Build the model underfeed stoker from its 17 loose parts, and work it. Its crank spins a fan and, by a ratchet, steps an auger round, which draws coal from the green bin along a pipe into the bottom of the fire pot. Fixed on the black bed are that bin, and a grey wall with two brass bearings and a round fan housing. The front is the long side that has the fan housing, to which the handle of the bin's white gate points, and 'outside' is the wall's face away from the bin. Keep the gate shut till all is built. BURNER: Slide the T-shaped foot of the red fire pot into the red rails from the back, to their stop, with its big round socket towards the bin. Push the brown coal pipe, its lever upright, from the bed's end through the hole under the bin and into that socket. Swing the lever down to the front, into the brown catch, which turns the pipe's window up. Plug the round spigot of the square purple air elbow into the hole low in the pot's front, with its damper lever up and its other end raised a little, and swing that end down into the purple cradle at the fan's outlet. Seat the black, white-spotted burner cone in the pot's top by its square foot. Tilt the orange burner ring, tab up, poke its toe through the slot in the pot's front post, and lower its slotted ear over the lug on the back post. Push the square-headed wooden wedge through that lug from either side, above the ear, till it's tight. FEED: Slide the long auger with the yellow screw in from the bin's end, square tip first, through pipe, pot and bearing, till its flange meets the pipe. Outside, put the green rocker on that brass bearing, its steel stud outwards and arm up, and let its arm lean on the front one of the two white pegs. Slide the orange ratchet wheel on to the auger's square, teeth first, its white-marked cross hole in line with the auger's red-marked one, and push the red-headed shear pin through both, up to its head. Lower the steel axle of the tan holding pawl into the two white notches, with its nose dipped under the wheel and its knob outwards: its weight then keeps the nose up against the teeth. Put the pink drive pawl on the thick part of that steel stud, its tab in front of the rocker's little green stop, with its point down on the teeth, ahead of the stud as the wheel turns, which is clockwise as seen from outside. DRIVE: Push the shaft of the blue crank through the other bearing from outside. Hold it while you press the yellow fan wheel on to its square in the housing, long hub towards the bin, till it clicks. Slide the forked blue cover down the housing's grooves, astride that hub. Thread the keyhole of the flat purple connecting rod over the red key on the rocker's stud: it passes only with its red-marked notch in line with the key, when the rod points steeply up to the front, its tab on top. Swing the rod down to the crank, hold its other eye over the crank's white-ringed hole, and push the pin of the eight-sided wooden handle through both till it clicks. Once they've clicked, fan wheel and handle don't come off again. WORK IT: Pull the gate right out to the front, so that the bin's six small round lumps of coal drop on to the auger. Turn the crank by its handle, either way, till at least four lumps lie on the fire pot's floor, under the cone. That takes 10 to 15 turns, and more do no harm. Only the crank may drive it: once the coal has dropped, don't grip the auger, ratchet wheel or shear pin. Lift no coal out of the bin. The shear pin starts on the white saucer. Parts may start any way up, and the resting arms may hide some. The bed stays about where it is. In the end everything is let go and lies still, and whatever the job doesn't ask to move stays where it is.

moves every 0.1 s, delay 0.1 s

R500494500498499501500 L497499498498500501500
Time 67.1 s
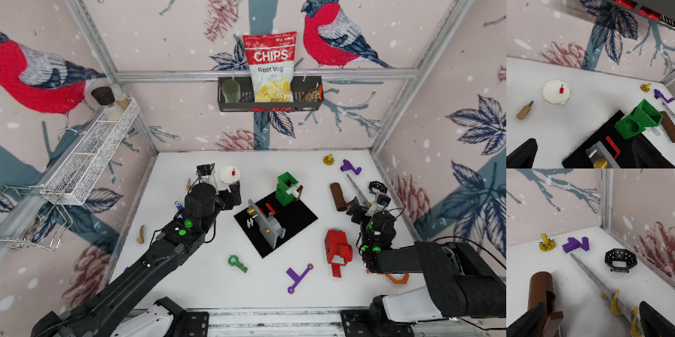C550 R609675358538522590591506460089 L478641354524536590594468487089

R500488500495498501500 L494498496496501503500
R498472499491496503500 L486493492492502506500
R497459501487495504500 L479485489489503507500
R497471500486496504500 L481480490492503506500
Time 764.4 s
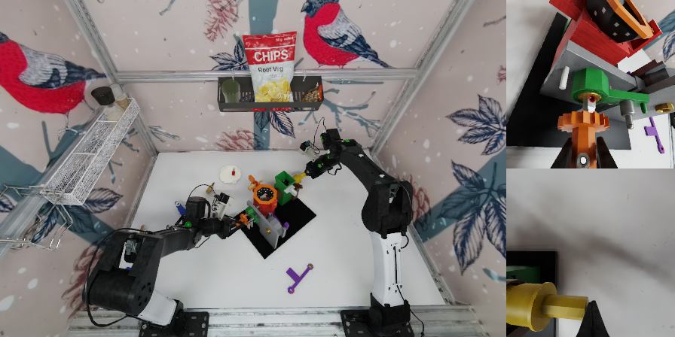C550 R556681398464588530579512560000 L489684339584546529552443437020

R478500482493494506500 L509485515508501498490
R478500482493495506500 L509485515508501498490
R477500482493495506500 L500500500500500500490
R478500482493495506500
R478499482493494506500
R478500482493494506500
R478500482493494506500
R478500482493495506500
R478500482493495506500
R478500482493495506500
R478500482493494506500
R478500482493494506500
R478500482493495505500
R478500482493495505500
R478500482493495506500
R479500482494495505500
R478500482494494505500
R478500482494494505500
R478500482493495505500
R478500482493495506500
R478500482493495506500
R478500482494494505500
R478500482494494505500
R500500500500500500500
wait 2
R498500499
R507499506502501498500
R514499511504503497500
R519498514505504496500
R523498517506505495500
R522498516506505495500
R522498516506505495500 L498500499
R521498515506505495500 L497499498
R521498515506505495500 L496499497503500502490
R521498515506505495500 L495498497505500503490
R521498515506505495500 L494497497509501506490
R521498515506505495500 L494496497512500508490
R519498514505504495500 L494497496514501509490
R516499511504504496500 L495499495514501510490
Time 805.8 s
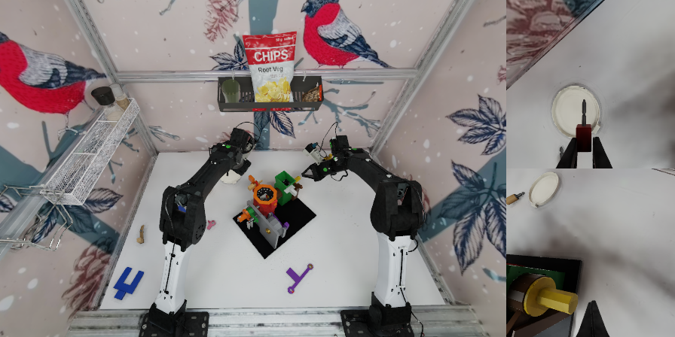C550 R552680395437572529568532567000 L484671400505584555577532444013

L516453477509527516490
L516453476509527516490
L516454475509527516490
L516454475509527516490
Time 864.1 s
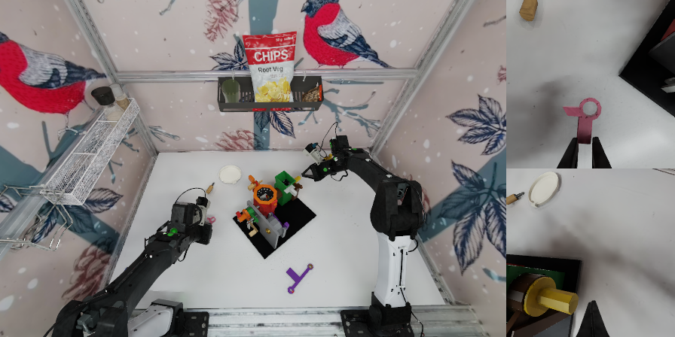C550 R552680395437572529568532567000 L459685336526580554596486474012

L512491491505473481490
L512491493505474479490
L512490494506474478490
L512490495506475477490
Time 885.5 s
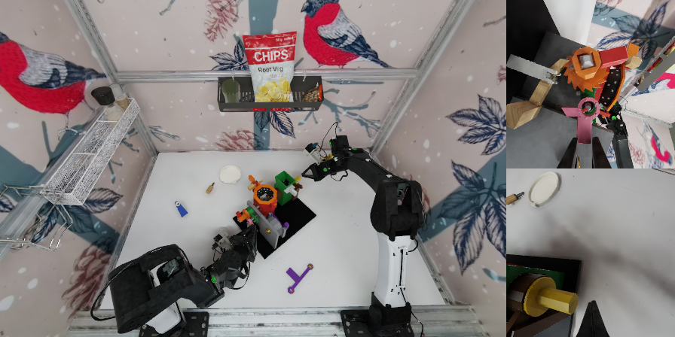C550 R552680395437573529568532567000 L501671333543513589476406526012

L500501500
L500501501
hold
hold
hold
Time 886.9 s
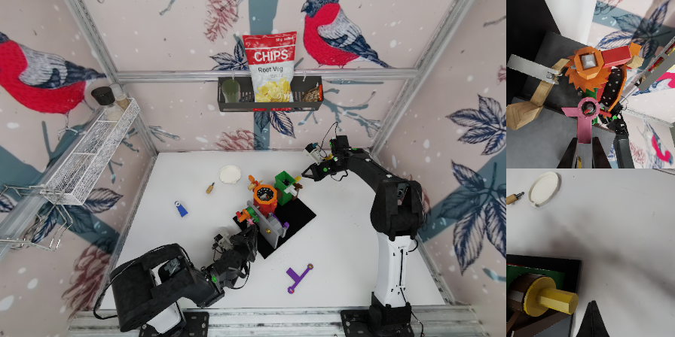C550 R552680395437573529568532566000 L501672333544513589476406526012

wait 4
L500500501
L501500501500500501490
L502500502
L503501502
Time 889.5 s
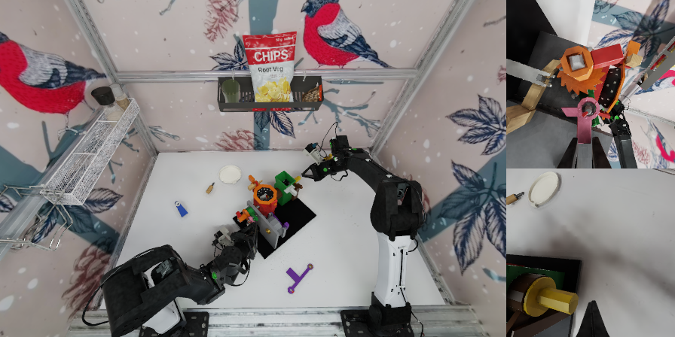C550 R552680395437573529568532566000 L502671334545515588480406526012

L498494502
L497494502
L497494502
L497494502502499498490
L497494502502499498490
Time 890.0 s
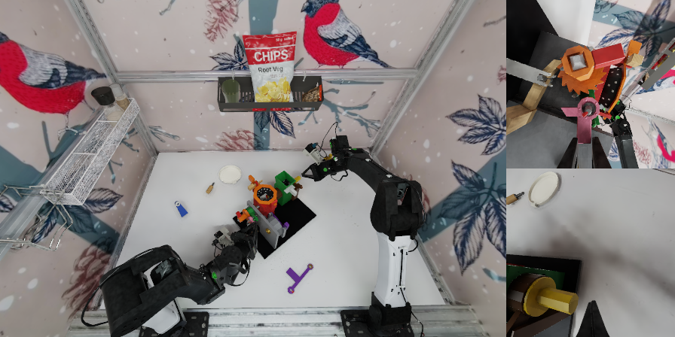C550 R552680395437573529568532566000 L502671334545516588480406527012

L497494502502499498490
L497494502502498498490
L497493502502498498490
L497493502502498498490
L497494502502498498490
L498494503502498498490
L499493504502498498490
L501493505502498498490
L502494507502498498490
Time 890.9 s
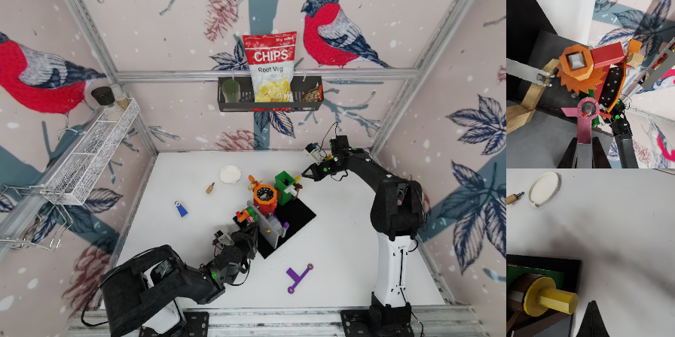C550 R552680395437573529568532566000 L502671334545515588480406527012

L502495506502498499490
L502497506
L501497504
L501497504
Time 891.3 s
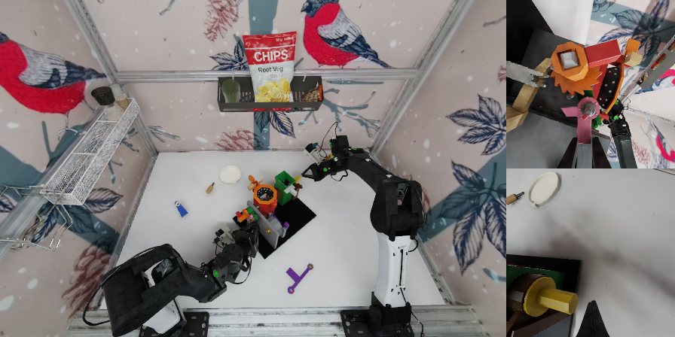C550 R552680395437573529568532566000 L503670335545515588480405526012

L501497504
L501497504
L501497504
L501497504
L501497504
L501497504
L501497504
L501497503
L501497503
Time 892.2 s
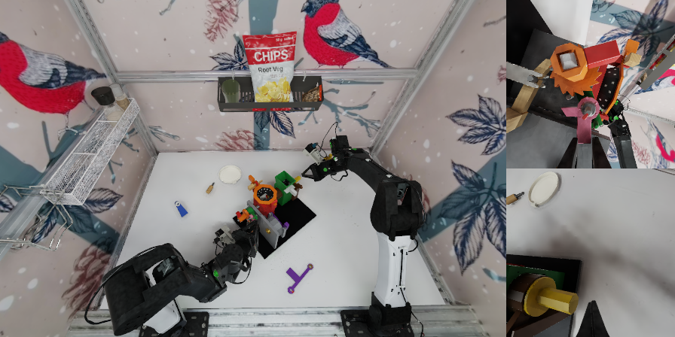C550 R552680395437573529568532566000 L503670336544514588480405525012

L501497503
L501497503
L501498501
L500500500500500500490
L500500500500500500514
L500500500500500500507
L500500500500500500505
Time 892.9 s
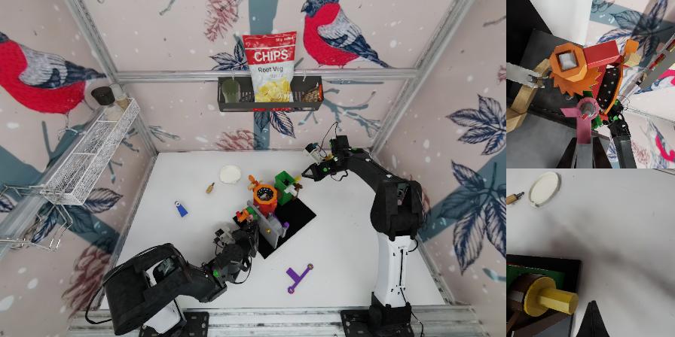C550 R552680395437573529568532566000 L503670336544514589480405525017

L499502499
L498503498
L498503498
L498502498
L499502497499500501508
L500503495499500501508
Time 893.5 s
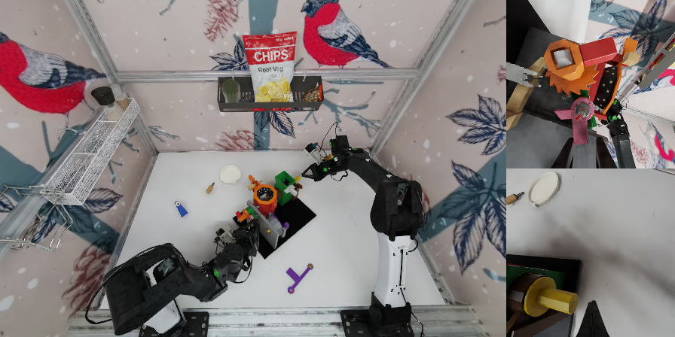C550 R552680395437573529568532566000 L503669336544514589479405525022

L501502494500500501511
L502500493500500500507
L501500494
L501500494
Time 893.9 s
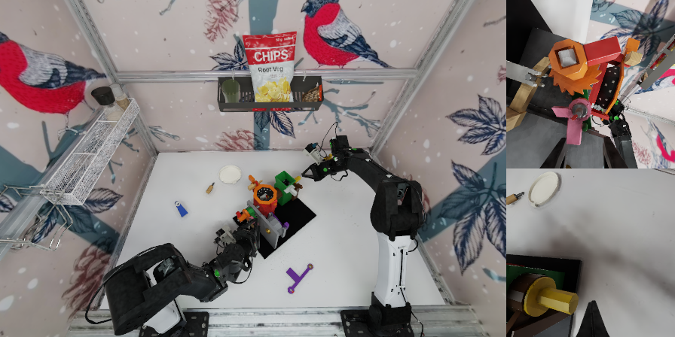C550 R552680395437573529568532566000 L503670336545514588480405525032

L500500496
L499500496
L499500497
L498500497
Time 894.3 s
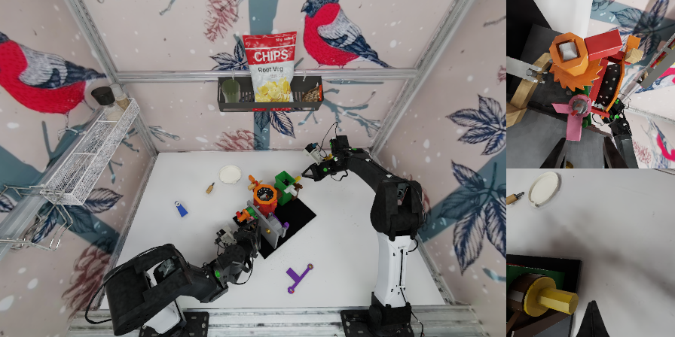C550 R552680395437573529568532566000 L504670335545514588480405525032

L499500497
L498501497
L499500497
L498500497
L498500497
L498500497
L498500497
L498500497
L498500497
L498500497
L498500498
L498501498
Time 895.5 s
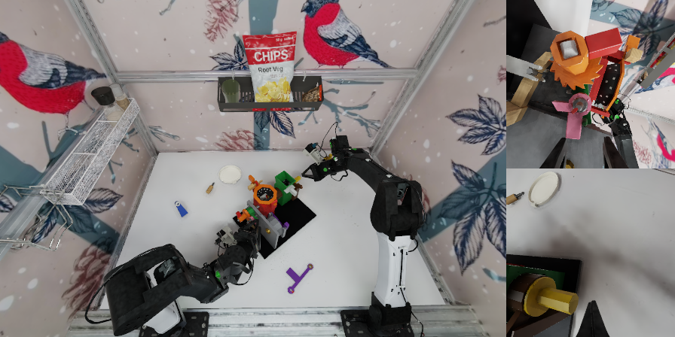C550 R552680395437573529568532566000 L504670335544514589480405525032

L498500498
R504498502 L502496495500499497500
R508497504500501499500 L505492492500499495500
R517495510499506496514 L506490488500499498500
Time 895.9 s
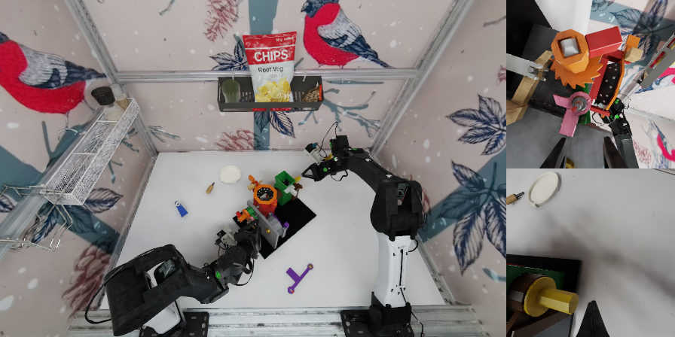C550 R552680395438573529568532566000 L505670334544514589480405525032

R525495516499510494507 L505489487501499501500
R534493521502517491510 L490495492500497510500
R539494522503521489500 L475505497498496518500
R542496524504524487512 L465507504497496525500
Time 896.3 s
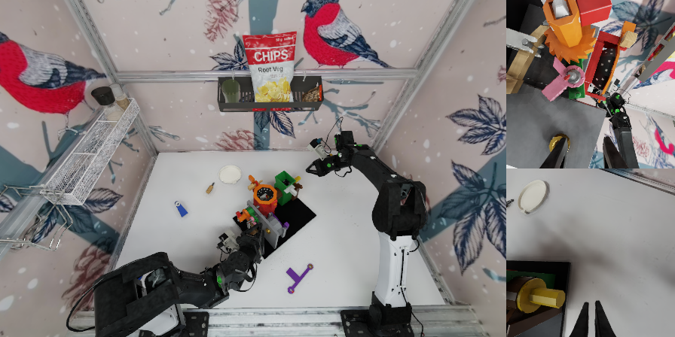C550 R559677400444575535575527561009 L506666330545514588481405524032

R543491527507526487509 L462509507497497529500
R544486529510528487513 L459515508495497532506
R545484530511529488509 L461518507493499534506
R543494528510527489513 L465517506491500532506
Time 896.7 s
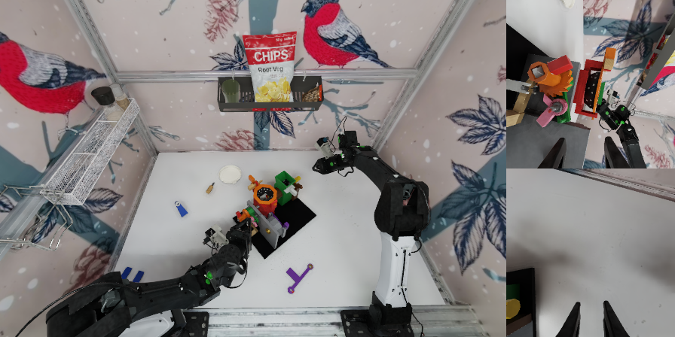C550 R571679406465580549590515540026 L493664333534523591503403524038

R541507527507525491509 L469515505491500528500
R538517523504523492506 L472515503491501526500
R540514525506525492509 L467516503489501527500
R542516527507527492509 L462513505488500527500
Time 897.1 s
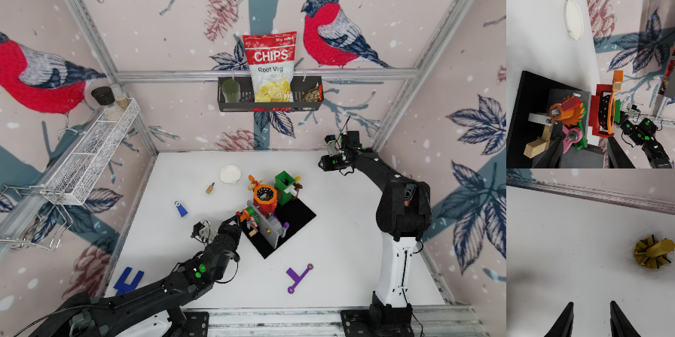C550 R579680412481580557597506524037 L485666336525535590522407530040

R544511531510528492513 L459509506487499527500
R545503534513529493509 L458510505485500528500
R541504534512526494509 L457513503482500528506
R537505534511522495505 L455514503480500527506
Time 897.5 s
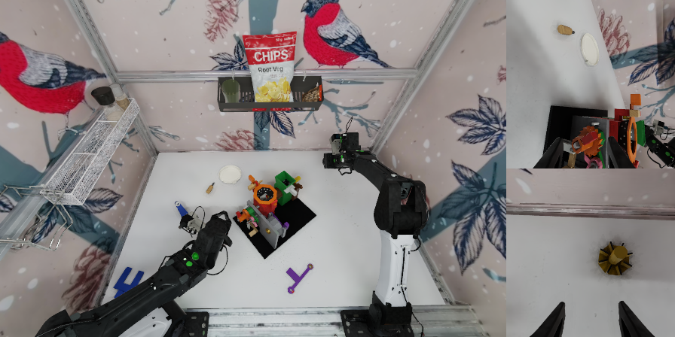C550 R589683418500576565600499502051 L472667340510548587541418540041

R527505530509516496500 L455514502478501525505
R520505524507511497500 L455516503476501524500
R514501517506507498500 L470515498481503517500
R511497513505506498500 L471513499481503515500
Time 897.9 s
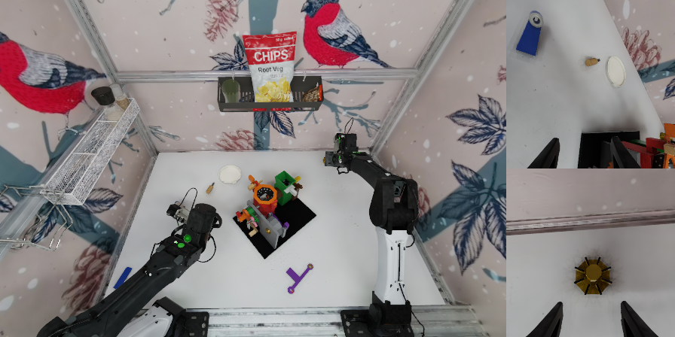C550 R595687425510573568599496489055 L457669344493562578555437555047

R510496510505505498500 L468511502479502515500
R510496509504504498500 L472507504483501512500
R503498507503501499500 L472507506482502511500
R497498505502499500500 L469509506479503510500
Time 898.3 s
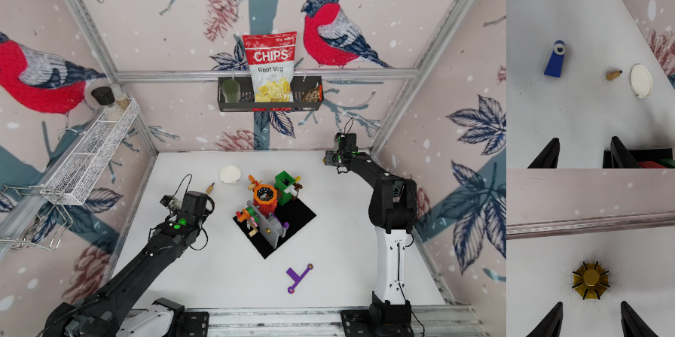C550 R595686425511572569599496488055 L447671346483573566562456565047

R496499505 L472508507481502508500
R497499505 L473508511480504507506
R500499504 L474510513478506506506
R501499504 L476509512480505505500
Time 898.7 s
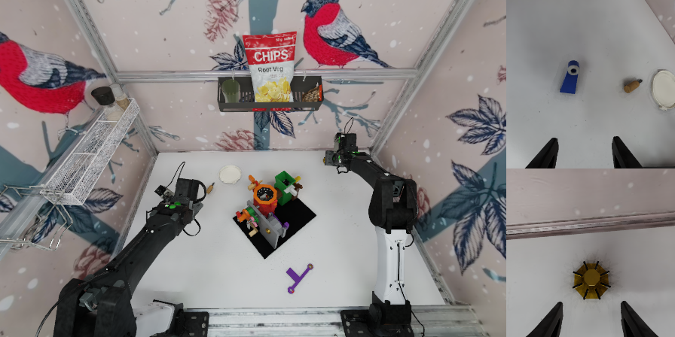C550 R595686425511572569599496488055 L439671352476581554564471571051

R501499504 L477514514478507504500
R501499504 L480519513476510503500
R501499504 L485517509480508501500
R501498504 L488522506484508501500
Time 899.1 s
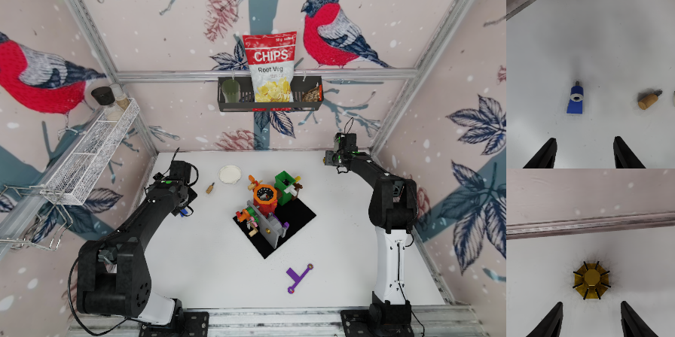C550 R595686426511572569599496488055 L430675361474589538568489572052

R501499504 L493523502488507500500
R501500503 L493521506491506499500
R501500503 L493522501492504499500
R501500503 L495519497494502499500
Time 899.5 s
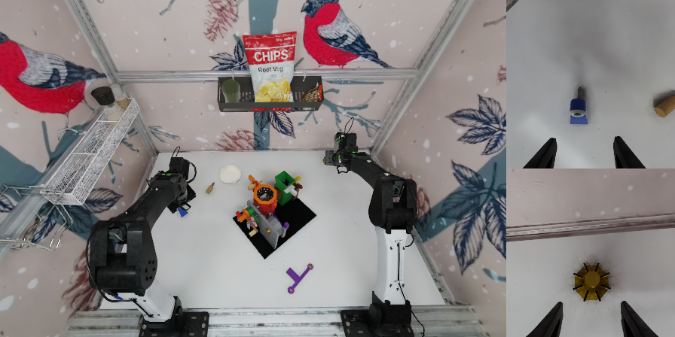C550 R595686426511571569599496488055 L428681362476592531572496569052

R501501503 L497516496496501499500
R501500503 L497517495496501499500
R501501502 L497517493495501499500
R501500503 L497516492495500499500
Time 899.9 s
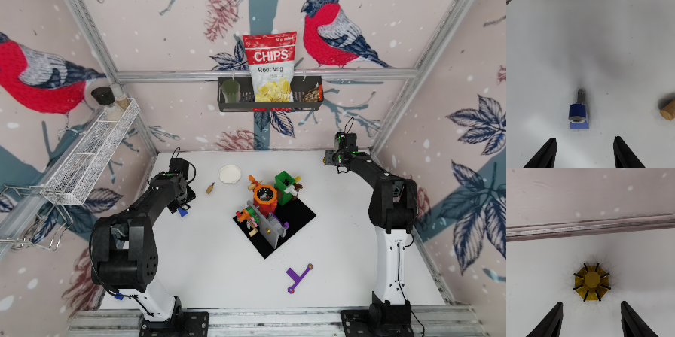C550 R595686426511571569599496488055 L428682362476592531574497568052

R501501502 L498514492495500498500
R501501502 L498509492496499499500
R501501502 L497506492496499499500
R501501502 L497503492497499500500
R501501502 L496501492497499500500
R501501502 L496500492497499500500
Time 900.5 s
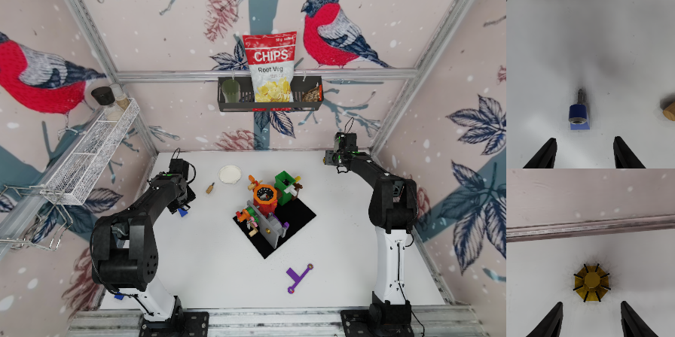C550 R595686426511571570599496488055 L428683362476592531574497568052

R500501502 L497500492
R500502501 L497500493
R500502501 L496500494
R500501501 L496500494
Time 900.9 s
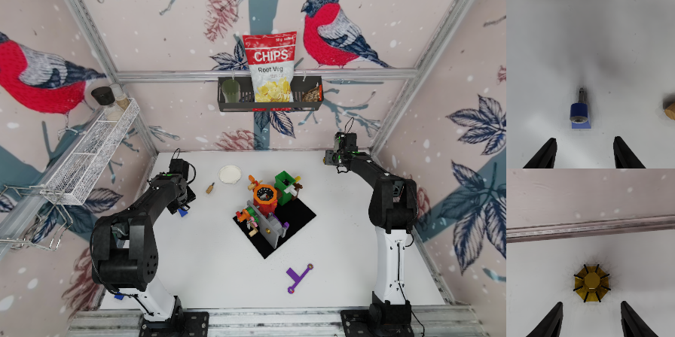C550 R595685426511571570599497488055 L428683361476592529574498568052

R500502501 L496500494
R500502501 L496500494
R500502501 L496500494
R500502501 L496500494
R500502501 L497500495
R500502501 L498499496
L500499498
L500499499
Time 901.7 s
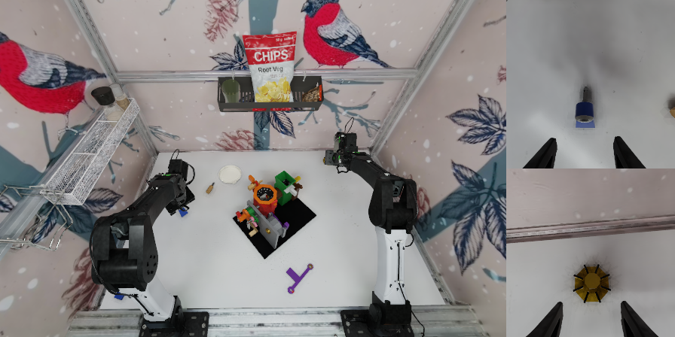C550 R595686426511571570599497488055 L427683360476593528573499568052

hold
hold
hold
hold
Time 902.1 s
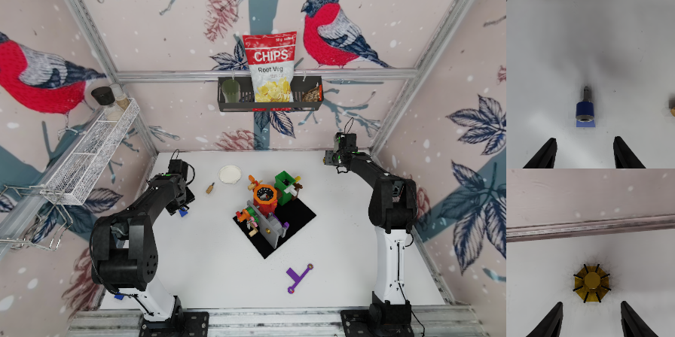C550 R595686426511571570599496488055 L427683360476593528573499568052

R500498501
R500497501
R500498501
R500498501
R500501503500499500500 L499502500
R501503505 L498505501
R501508508 L497511503
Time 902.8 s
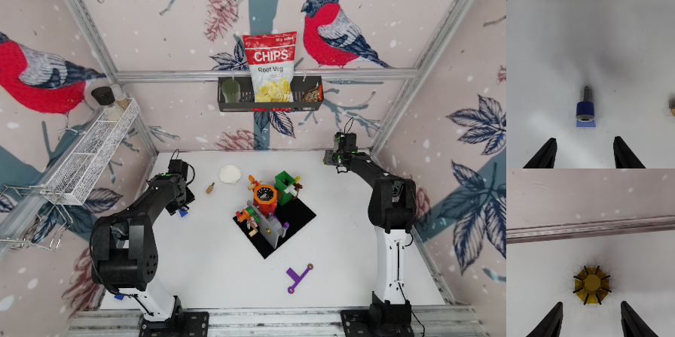C550 R595686428511570570599497488055 L427683360476593527573499568052

R501511508499498500500 L497515504
R501512507 L497519503
R501510504 L498520502
R500508503 L498521502
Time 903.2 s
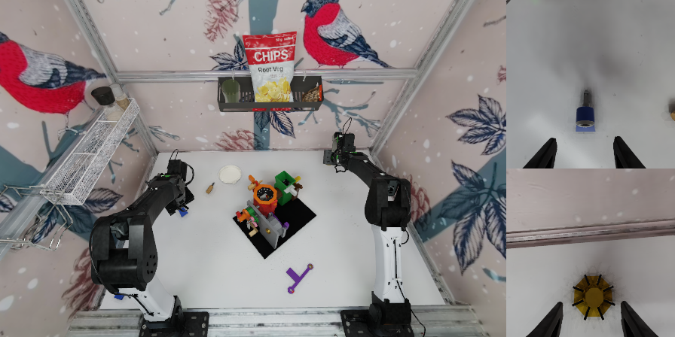C550 R595689430511570571599496489055 L426684361475592529573498568052

R500507503 L498522503
R500507504 L498524502
R500508503 L498523501
R500508501 L499522500
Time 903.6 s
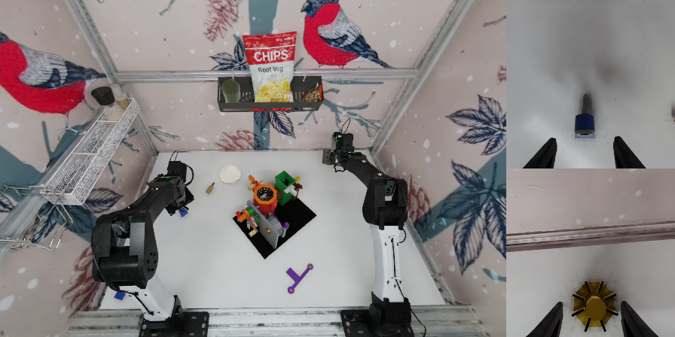C550 R595690433511569571599496489055 L425686362475592530573498568052

R500508499498498500500 L499520501
R500506498498498500500 L500519500
R500505497498498500500 L500517499
R501504497 L501516498
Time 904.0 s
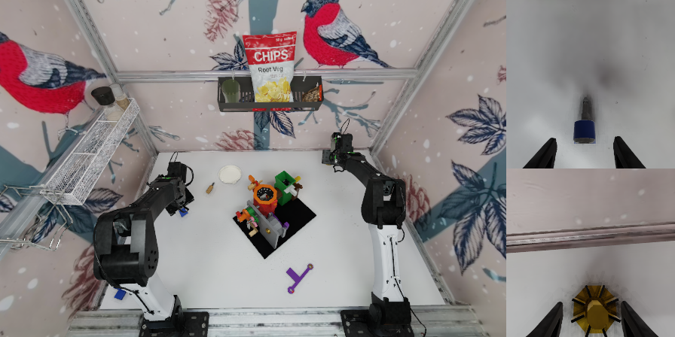C550 R595691434510569571599496489055 L425687363475592530573497568052

R501504497 L501516498
R501504497 L501516498
R501504497 L501516498
R501504497 L501516498497501499500
R502504497 L501516497497501499500
R502504497 L501514497
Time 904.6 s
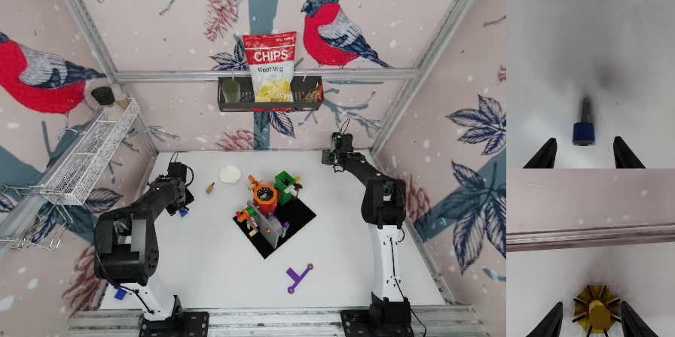C550 R594691434509569571600496491055 L425689363475592529573498568052

R501504497 L501510499
R501503497 L501509500
R500503497 L501509499
R500503497 L501509499
R500504497 L501509499
R500503498 L501509499
R500503498 L501509499
R500503498 L501509499
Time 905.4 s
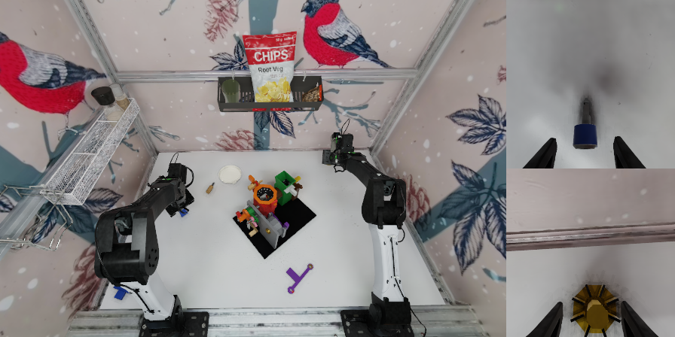C550 R595691433509570571600496491055 L424690363475592529573498568052

R500502498 L501506499
R500502498 L501503500
R500502498
R500502498
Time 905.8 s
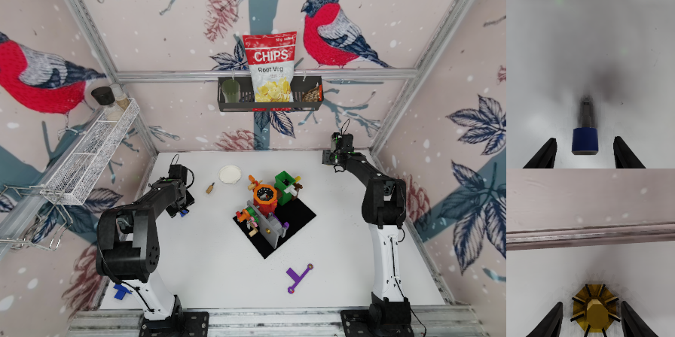C550 R595692433509570571600496491055 L425691362476593528573498568052

R500502498
R500502499
R500502499
R500502499
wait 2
R500501499499500500460 L501500499500500500460
